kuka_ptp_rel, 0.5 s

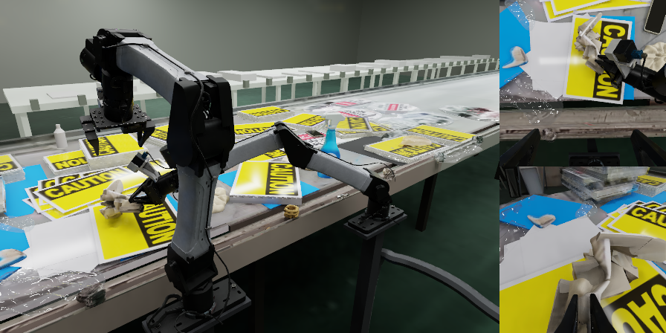R joints 57 155 133 -3 0 -1, 406 298 99, 50 76 -41, 84 -55 1, 14. L joints 12 77 97 -84 7 12, 274 350 304, 45 -1 -89, -3 -100 0, 95. Camera -490 542 534, 75 -56 -36, -60 -80 0

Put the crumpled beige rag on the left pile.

R: PTP_REL {A1 0.16, A2 0.09, A3 -0.41, A4 0.61, A5 0.08, A6 -0.29}
R: GRIP(79.5)
